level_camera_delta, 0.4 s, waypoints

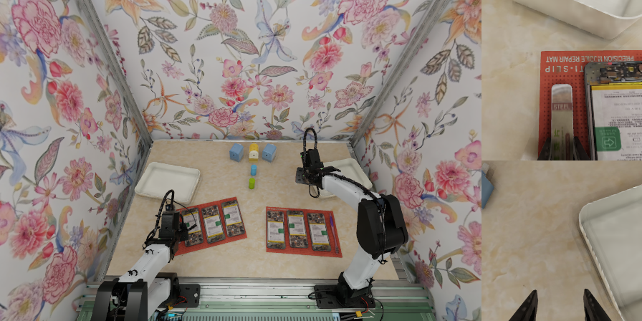R 295 810 563, 10 81 58, 99 -1 -16, 38. L -259 898 353, -14 81 57, 97 0 25, 18. Camera 913, 1 78 63, 100 -1 0

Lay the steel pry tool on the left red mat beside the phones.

R500500500500500500501 L500500500501500500488
